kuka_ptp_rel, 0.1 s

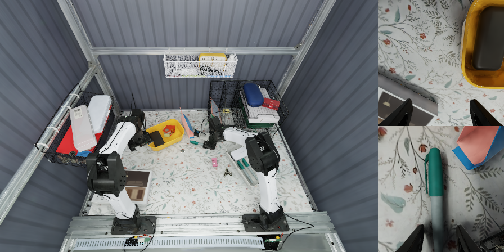R joints 25 125 87 -28 -13 -45, 435 -59 22, 25 38 -89, 94 -33 13, 39. L joints -3 101 85 -65 -6 -32, 359 304 129, 15 8 -99, 51 -86 1, 73. Camera -123 55 895, 63 -1 -78, -2 -100 0

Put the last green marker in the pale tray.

R: PTP_REL {A1 0.03, A2 -0.07, A3 -0.17, A4 0.09, A5 0.07, A6 0.06}
R: GRIP(34.7)
L: GRIP(72.3)
